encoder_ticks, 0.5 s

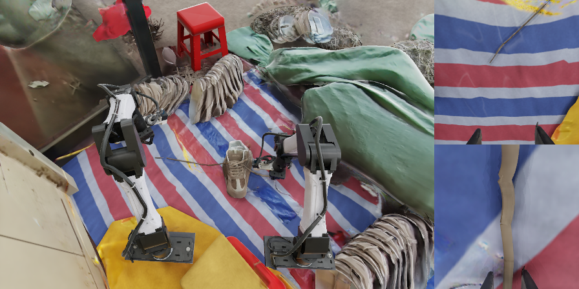R joints 3 137 68 -23 -4 -79, 353 -200 16, -2 7 -100, 99 -14 -3, 21. L joints 19 123 101 -67 5 70, 400 350 225, 4 -7 -100, -78 -62 2, 43. Camera -109 38 1011, 53 3 -85, 4 -100 0
2084,3606,2826,1788,2007,1149,21,2261,3446,3193,1281,2107,2845,43

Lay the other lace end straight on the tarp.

2082,3578,2827,1766,2001,1146,23,2261,3447,3193,1281,2107,2845,44
